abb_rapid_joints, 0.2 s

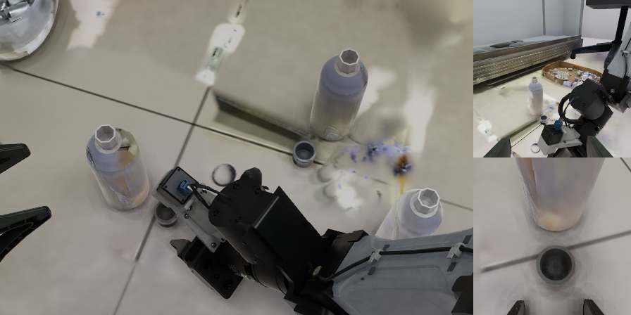R joints 57 108 42 26 0 0, 242 54 14, 42 63 -66, 83 -55 0, 46. L joints 7 36 18 18 74 0, 199 173 255, 40 -92 0, -92 -40 1, 58. Camera -4 -2 751, 42 1 -91, 1 -100 0
T_ROB_R: MoveAbsJ [56.6,108.1,41.6,25.6,0.3,-0.3], vmax, fine, tool0;
T_ROB_R: g_MoveTo 46.0;
T_ROB_L: MoveAbsJ [7.2,36.2,17.5,17.9,73.5,0.5], vmax, fine, tool0;
T_ROB_L: g_MoveTo 58.2;

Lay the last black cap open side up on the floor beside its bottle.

T_ROB_R: MoveAbsJ [56.4,92.9,38.7,17.7,0.1,-0.3], vmax, fine, tool0;
T_ROB_R: g_MoveTo 51.7;
T_ROB_L: g_MoveTo 59.4;
